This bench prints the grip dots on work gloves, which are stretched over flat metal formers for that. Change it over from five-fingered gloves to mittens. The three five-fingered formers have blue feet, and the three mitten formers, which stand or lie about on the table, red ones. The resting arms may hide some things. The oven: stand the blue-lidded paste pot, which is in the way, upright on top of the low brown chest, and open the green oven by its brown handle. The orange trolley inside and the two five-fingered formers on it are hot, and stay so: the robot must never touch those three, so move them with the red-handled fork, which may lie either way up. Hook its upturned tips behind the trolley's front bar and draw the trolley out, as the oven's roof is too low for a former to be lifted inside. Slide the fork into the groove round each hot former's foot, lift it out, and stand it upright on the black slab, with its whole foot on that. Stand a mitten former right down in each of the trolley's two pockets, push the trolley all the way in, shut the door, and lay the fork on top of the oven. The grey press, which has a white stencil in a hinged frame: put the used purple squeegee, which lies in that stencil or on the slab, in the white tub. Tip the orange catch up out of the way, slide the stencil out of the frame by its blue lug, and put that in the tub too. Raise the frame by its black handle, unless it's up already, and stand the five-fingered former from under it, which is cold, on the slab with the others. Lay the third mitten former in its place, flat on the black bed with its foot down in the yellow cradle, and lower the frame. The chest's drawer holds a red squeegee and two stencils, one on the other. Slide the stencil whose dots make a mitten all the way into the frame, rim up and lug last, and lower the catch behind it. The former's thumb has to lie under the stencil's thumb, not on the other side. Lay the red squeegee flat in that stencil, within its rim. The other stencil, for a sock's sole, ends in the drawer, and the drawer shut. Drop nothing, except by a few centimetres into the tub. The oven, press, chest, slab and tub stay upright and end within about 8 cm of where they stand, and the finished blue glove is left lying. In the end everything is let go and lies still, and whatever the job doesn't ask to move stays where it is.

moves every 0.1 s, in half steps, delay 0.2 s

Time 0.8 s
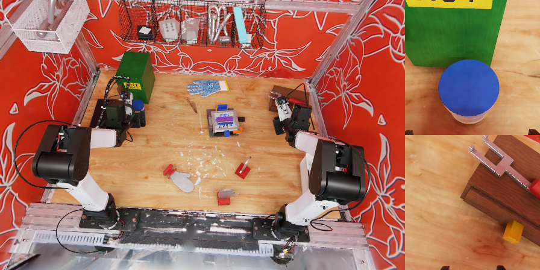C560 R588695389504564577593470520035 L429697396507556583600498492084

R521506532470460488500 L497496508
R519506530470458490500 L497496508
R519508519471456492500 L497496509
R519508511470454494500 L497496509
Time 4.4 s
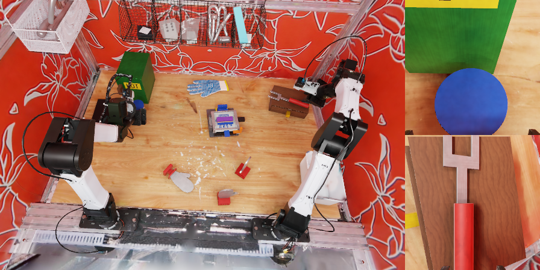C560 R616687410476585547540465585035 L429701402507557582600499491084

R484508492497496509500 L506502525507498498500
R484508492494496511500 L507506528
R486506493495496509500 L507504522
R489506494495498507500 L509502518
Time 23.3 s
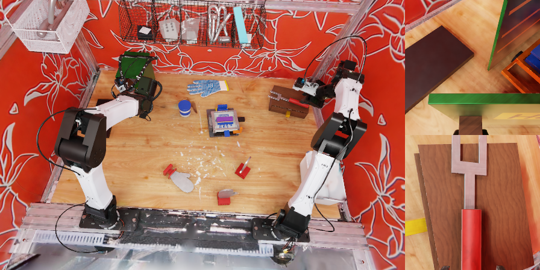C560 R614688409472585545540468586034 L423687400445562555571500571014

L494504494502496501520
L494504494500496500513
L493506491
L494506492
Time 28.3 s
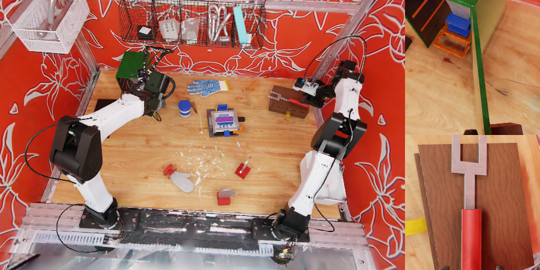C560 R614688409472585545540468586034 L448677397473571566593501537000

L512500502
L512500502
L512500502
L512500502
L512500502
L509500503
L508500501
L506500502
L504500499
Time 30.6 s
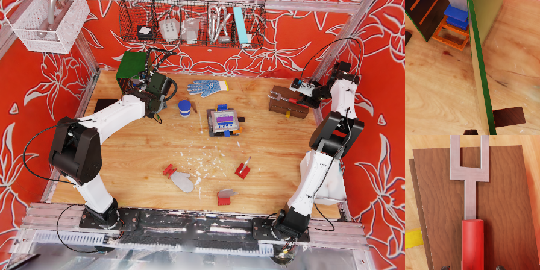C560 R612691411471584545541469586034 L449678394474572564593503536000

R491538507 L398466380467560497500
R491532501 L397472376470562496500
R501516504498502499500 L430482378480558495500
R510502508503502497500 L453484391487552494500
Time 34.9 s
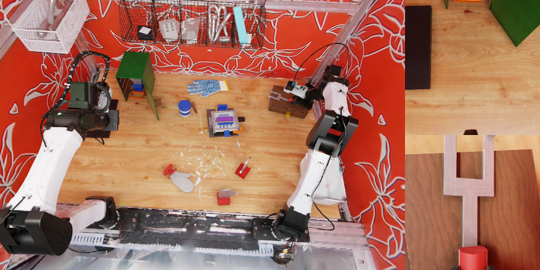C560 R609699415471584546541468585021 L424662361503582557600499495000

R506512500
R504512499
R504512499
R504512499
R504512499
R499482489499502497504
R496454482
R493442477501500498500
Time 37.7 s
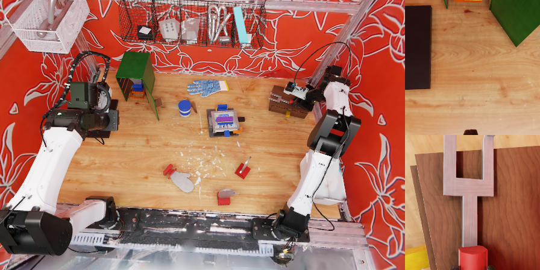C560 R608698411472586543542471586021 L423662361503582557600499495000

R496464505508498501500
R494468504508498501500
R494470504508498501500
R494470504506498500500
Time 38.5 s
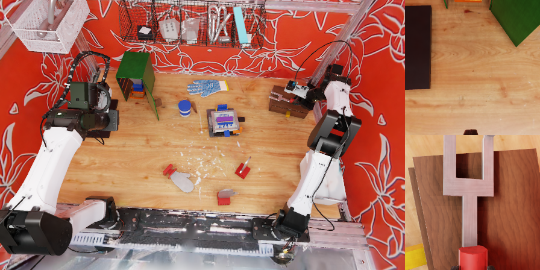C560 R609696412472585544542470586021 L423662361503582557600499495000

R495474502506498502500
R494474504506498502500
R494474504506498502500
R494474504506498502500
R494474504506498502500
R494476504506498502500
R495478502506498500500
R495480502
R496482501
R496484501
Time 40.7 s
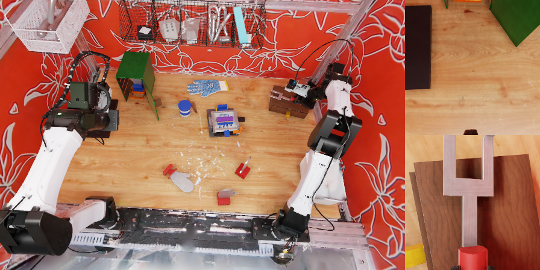C560 R608694412472584545542468585021 L423662361503582557600499495000

R437420487507544498500
R405416469505554498500
R392416469507560498500
R388436461507566498500
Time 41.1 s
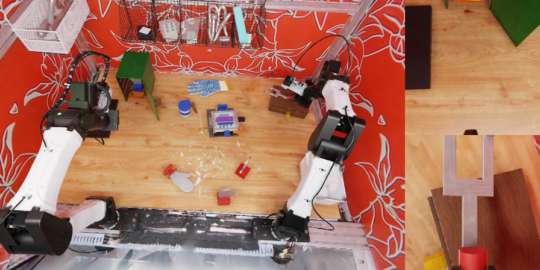C560 R599685408476584549552468579021 L423662361503582557600499495000

R392458456504570499500
R396478451502574501500
R398486452502578501500
R397498450503578499500
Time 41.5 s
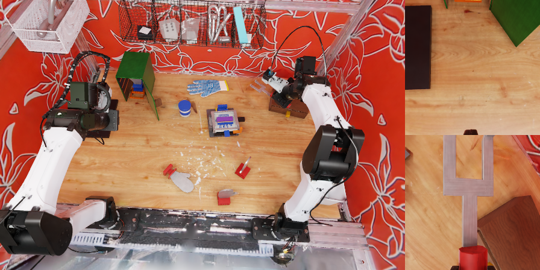C560 R574673399487583555568467566021 L423662361503582557600499495000

R398506446503580499500
R397522443503578497500
R399532442503578497500
R403546439502576494500
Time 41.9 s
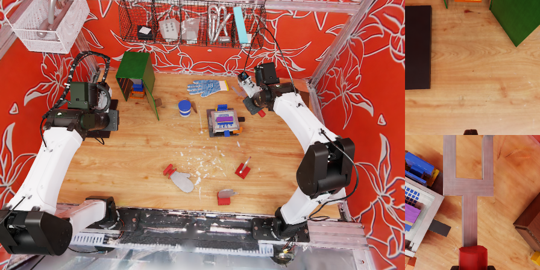C560 R549671388499583555583470547021 L423662361503582557600499495000

R406560440501574492500
R409574445500572487500
R408578447503570486500
R411580450506566483500
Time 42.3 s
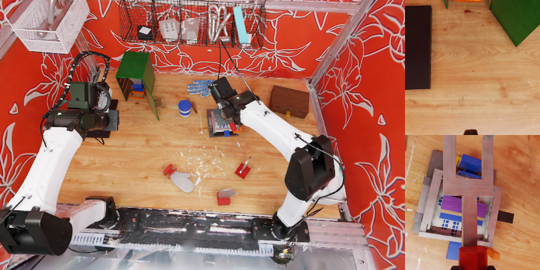C560 R524676376510585552593473526021 L423662361503582557600499495000

R413584451507562481500
R418596461508554482500
R421608466510546482500
R446606485512532483500
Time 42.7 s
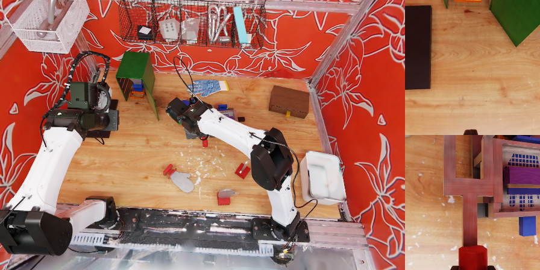C560 R504686367521586546596473507021 L423662361503582557600499495000

R465598503514522484500
R502584511513512481500
R523576519512508479500
R534560518510504476500
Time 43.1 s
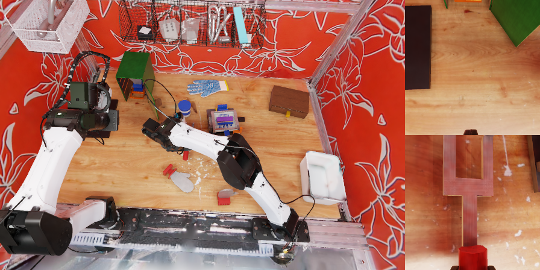C560 R486704360527587542596473493021 L423662361503582557600499495000

R540558514509504474500
R540550514509504474500
R538540513508502475500
R529524514508502482500
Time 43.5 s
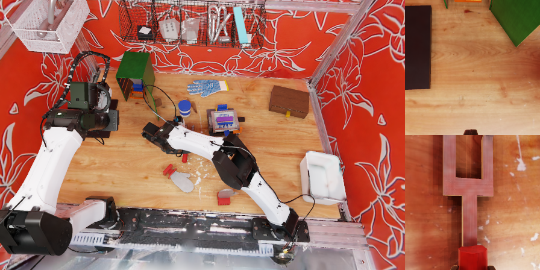C560 R486709360528587542596473492021 L423662361503582557600499495000

R522512516509502486500
R524512517507502486500
R525512515507502486500
R525512515507502486500
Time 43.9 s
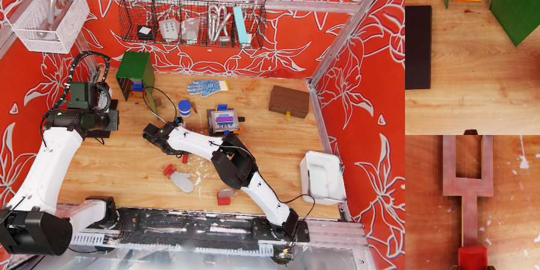C560 R486710360528586542596473491021 L423662361503582557600499495000

R526512515507502486500
R527512514508502484500
R527512514506502483500
R530512512506502483500
R530512512506502483500
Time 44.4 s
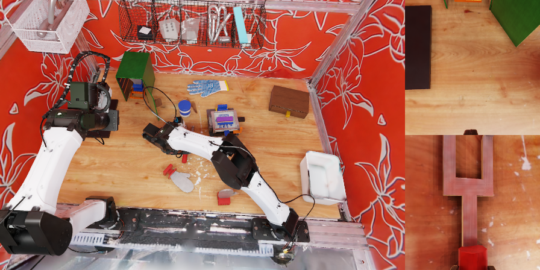C560 R486710360527586542596474491021 L423662361503582557600499495000

R530512512506502483500
R530512512506502483500
R530512512506502483500
R528512512506502483500
R526512511505502485500
R521512507503502486500
R518514504502500488500
R516516503502500488500
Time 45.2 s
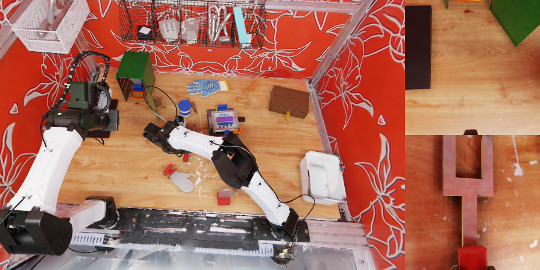C560 R487709362529585544596473490021 L423662361503582557600499495000

R514514503503500491500
R514514503501500490500
R512514502501500490500
R509510505503500491500
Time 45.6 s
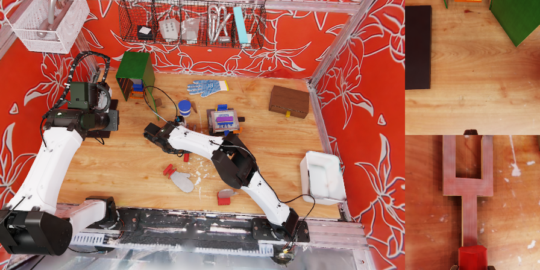C560 R488710361530585543595472490021 L423662361503582557600499495000

R509510505503500491500
R509512503503500491500
R509510503503500492500
R509512503503500492500
R509512503503500492500
R509512503503500492500
R509512503503500492500
R509510503503500492500
R508510503503500492500
R506510502502500494500
R504508501
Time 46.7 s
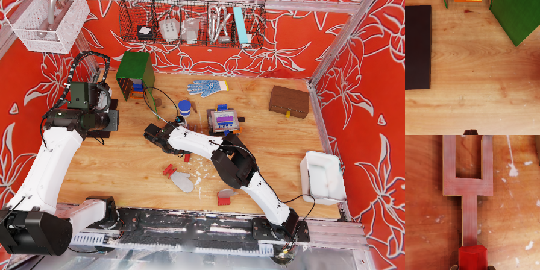C560 R489710362531584544595470490021 L423662361503582557600499495000

R504508501
R504508501
R504508501
R504508501
R504508501
R502506501
R502504501
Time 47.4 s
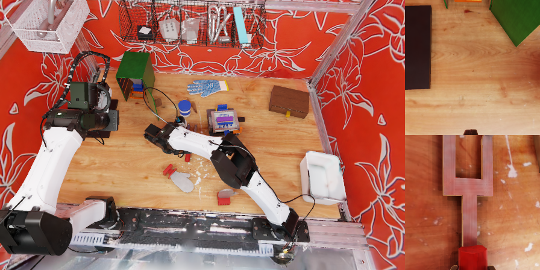C560 R489710362532584544595469490021 L423662361503582557600499495000

hold
hold
R500502500501500498514
R500502500501500498513
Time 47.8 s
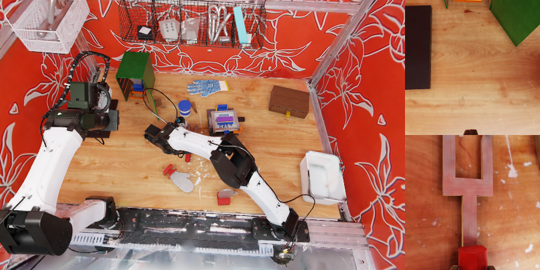C560 R489711362533583544594469490021 L423662361503582557600499495000

R500502500498500499509
R499502497
R499502497
R499502497
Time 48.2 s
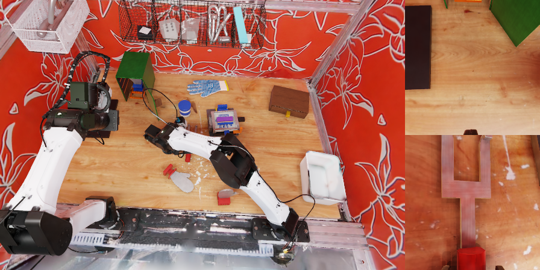C560 R490711362534583545594468489033 L423662361503582557600499495000

R500470477494502500500
R500438458490504499500
R475416462494498504500
R448402472500492513500
R435412516514474526540
R438424557527460537540
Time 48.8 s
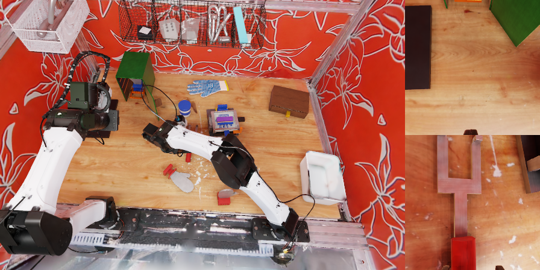C560 R489705361535582544593466489033 L423662361503582557600499495000

R460444573528456535532
R464440585529458538512
R459436587531458540506
R455440580529456540500
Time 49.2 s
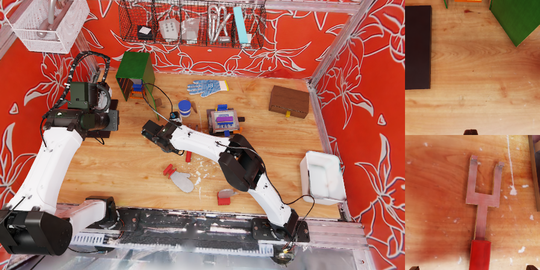C560 R485701364521582554597474501080 L423662361503582557600499495000

R452442572529452538500
R450436572529452538500
R444428571532448541500
R437416573536444544500
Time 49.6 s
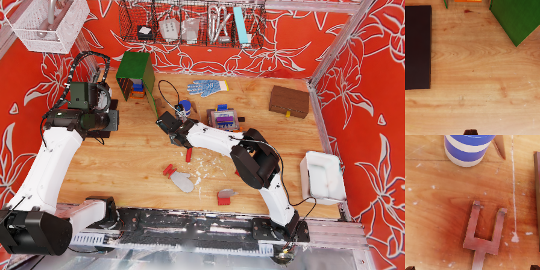C560 R487700375504577563597483514083 L423662361503582557600499495000

R442408588543432547500
R448402601551422549500
R465418596546430544500
R473432584540438537500
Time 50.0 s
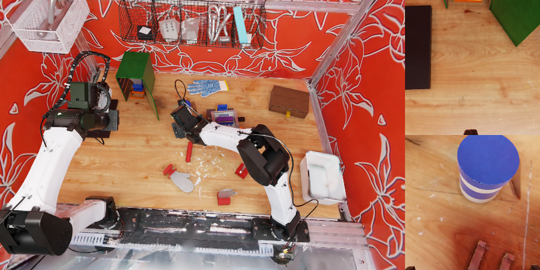C560 R487701386482571568594492533083 L423662361503582557600499495000

R473454552528456524500
R479486524514468513500
R472498501508476507500
R470494494506480508500
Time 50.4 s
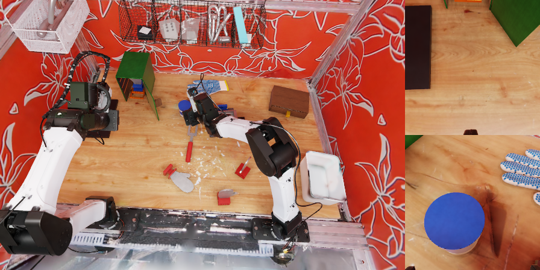C560 R492697400463559572588498547083 L423662361503582557600499495000

R468482495507482509500
R466474499509484511500
R468474500509484511500
R468474500507486511500
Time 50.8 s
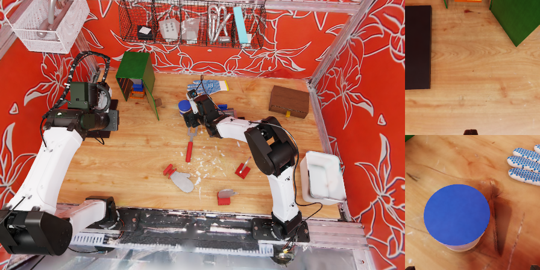C560 R492700399461560570586497551083 L423662361503582557600499495000

R468476500507486511500
R470476500507486511500
R470476500507486511500
R470476500507486511500
R470476500507486511500
R470476500507486511500
R473476499507488509500
R478480501506490506500
R485486501505494504500
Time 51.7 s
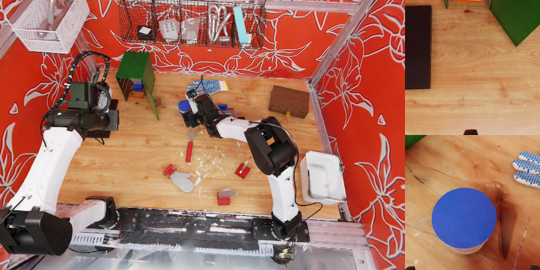C560 R490699399457558569585499553083 L423662361503582557600499495000

R491488501503496503500
R491490501
R493490502
R491490501
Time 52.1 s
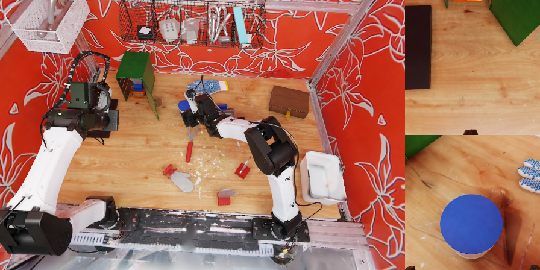C560 R489698399455557569583499555083 L423662361503582557600499495000

R493490502
R493490502
R493490502
R493490502
R493490502
R493490502
R495492502
R497492503
R497492503
R497492503
R497494503
R499494504
R497494503
R497494501
R497494501
R499494504
R499494504
R499494504
R497494501
R491504514
R485516525499500497500
R482528534497502497500
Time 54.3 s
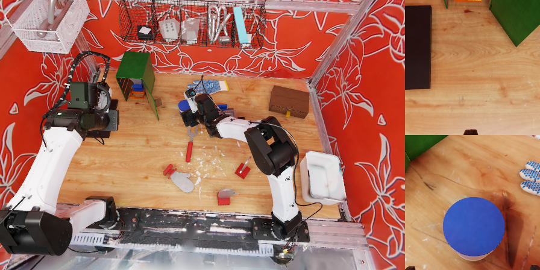C560 R488697399454556569583500556083 L423662361503582557600499495000

R484536533496504494500
R495532520496504494500
R499530515496504494500
R499526515496504494500
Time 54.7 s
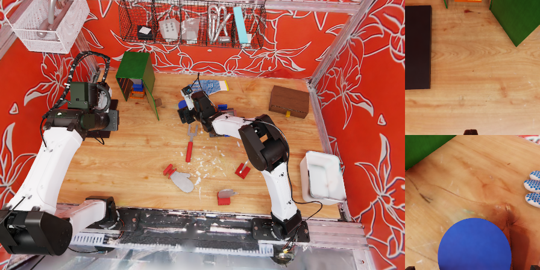C560 R484699405453555569583499556083 L423662361503582557600499495000

R496524518496504494500
R497522514496504494500
R501524509496502494500
R502522507496502494500
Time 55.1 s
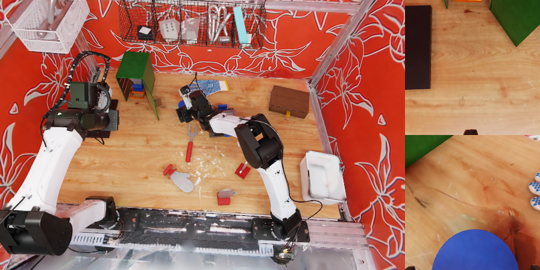C560 R483702408454555569583499556083 L423662361503582557600499495000

R501522509497504497500
R502518505497504497500
R506516502497504497500
R504514499497502497500
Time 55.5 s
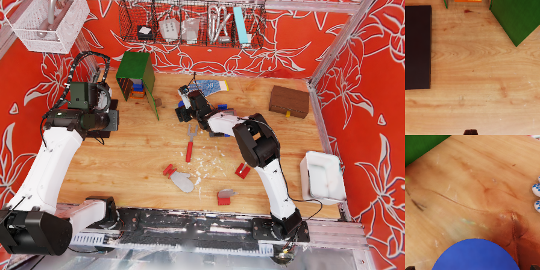C560 R481704410454555569583499556083 L423662361503582557600499495000

R501514496496500499500
R503514497496500499494
R503512497496502499494
R503512497496502499488
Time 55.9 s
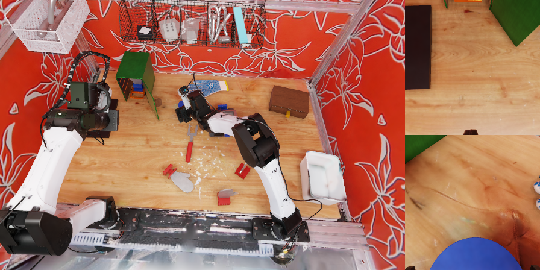C560 R481705410454556569583499556083 L423662361503582557600499495000

R503512497496502499488
R505512498496502499488
R505510498496502499488
R503510497496502499488
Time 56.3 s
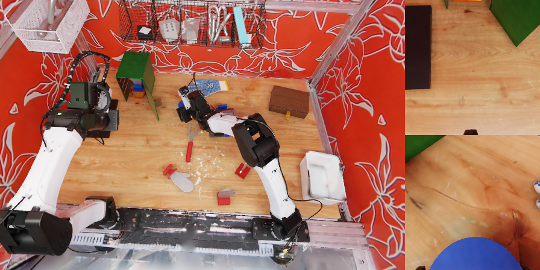C560 R481705410454556569583499556067 L423662361503582557600499495000

R503510497498502499488
R503510497497500497488
R505510498497502497494
R503510497496502499494
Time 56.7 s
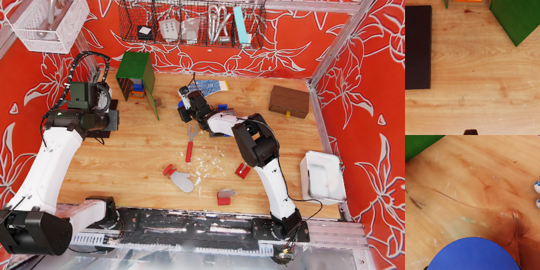C560 R481705410454556569583499556058 L423662361503582557600499495000

R503510497496502499494
R505510498496502499504
R505510498
R503510497
R503510497
R503510497
R503510497
R503510497
R505510498
R505510498
R505510498
R503510497
R503510497
R502472501502502501500
R501436504505502504500
R526406505503506503500
R551378505503512503500
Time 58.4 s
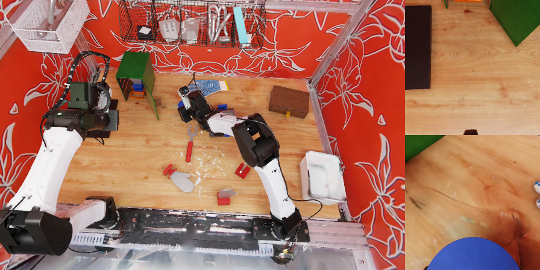C560 R481705410454556569583499556058 L423662361503582557600499495000

R597356508507520505500
R637338520512530508500
R669348525514536509500
R679366526514538507500
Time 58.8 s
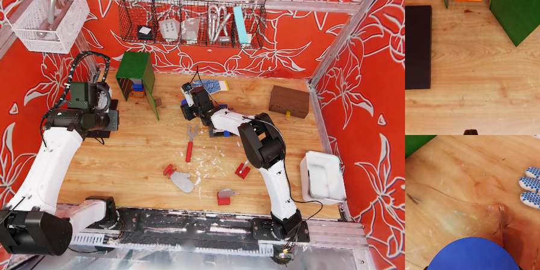C560 R486700408457560567584499555058 L423662361503582557600499495000

R680390518511538504500
R674406511509536503500
R670414510509534503500
R672416511511534504500
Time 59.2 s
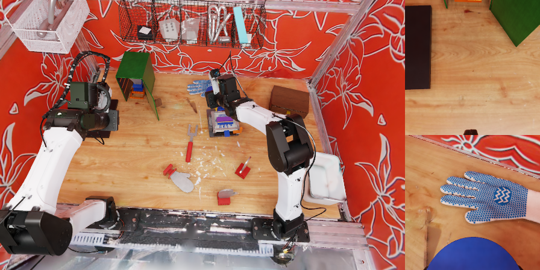C560 R517684413471558576593499536058 L423662361503582557600499495000

R674420511513534505500
R674424509514534503500
R674432509514534503500
R672438511515532501500
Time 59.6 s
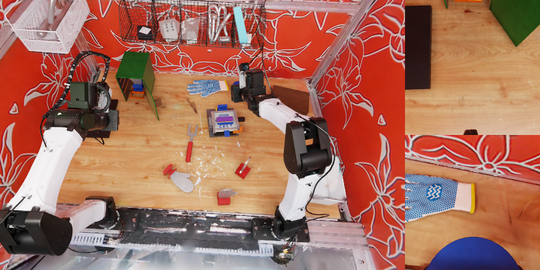C560 R546679417487558580599499517058 L423662361503582557600499495000

R671448513517532500500
R669452518517532500500
R668462522520530498500
R667470530520530496500
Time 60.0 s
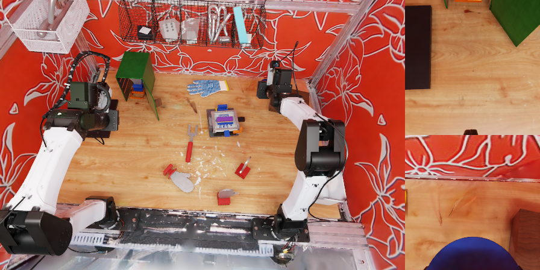C560 R572678418502558581600499499058 L423662361503582557600499495000

R650490537520526496500
R634502540521520495500
R581514528518510496500
R538520519516504495500
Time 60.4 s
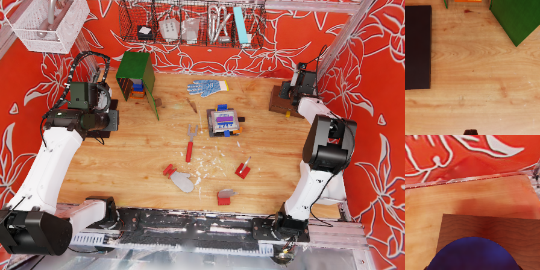C560 R603683420519558580597499478058 L423662361503582557600499495000

R508506513514498496500
R492504510512496496500
R492490510512496496500
R492486510510496495500
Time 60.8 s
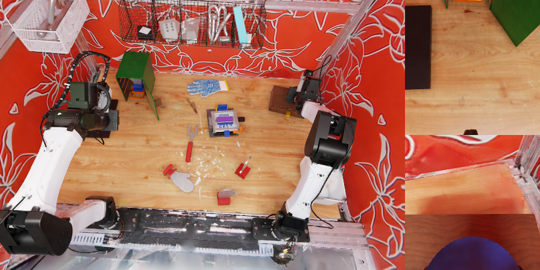C560 R612692420523558578596500472058 L423662361503582557600499495000

R492492506505496498500
R490498503503496499500
R489498502
R490496503
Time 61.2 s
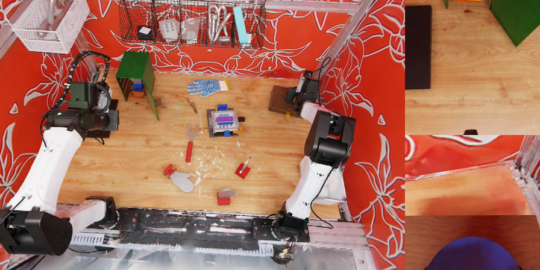C560 R612692421523557579596500472058 L423662361503582557600499495000

R490496503
R490496503
R489496502
R489498502
R491498501
R491496501
R491498501
R490498503
R490498503
R491496501
R490496503
R490496503503498499527
R491498501503498499527
R491498501503498499517
R494498500
R496500499
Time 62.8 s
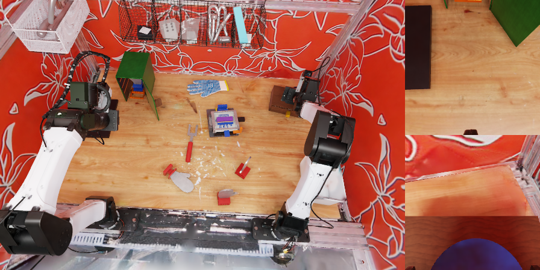C560 R611692421523557579596500473083 L423662361503582557600499495000

R496500499
R493484470496500499500
R490466444492502497500
R484436425494502498500
